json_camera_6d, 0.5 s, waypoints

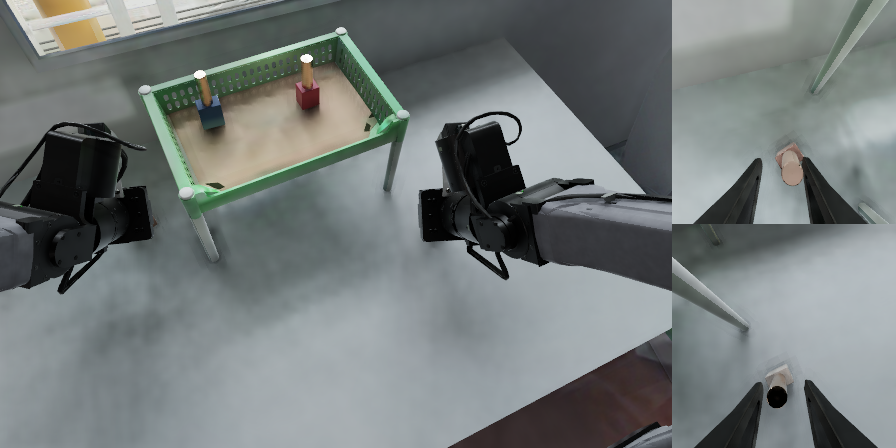R 153 -20 681, -7 -9 99, 100 -7 6, 45. L -293 -20 661, -15 -15 98, 98 -12 13, 44. Camera 629, 3 -51 -86
{"right": {"position": [0.153, -0.020, 0.681], "rotation": [-0.068, -0.994, -0.091, 0.995, -0.074, 0.060], "gripper": 0.045}, "left": {"position": [-0.293, -0.020, 0.661], "rotation": [-0.099, -0.981, -0.170, 0.984, -0.121, 0.128], "gripper": 0.044}}

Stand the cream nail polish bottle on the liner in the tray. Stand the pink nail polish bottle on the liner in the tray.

{"right": {"position": [0.146, -0.029, 0.679], "rotation": [-0.076, -0.990, -0.116, 0.992, -0.086, 0.091], "gripper": 0.045}, "left": {"position": [-0.287, -0.027, 0.659], "rotation": [-0.069, -0.982, -0.173, 0.991, -0.087, 0.100], "gripper": 0.045}}
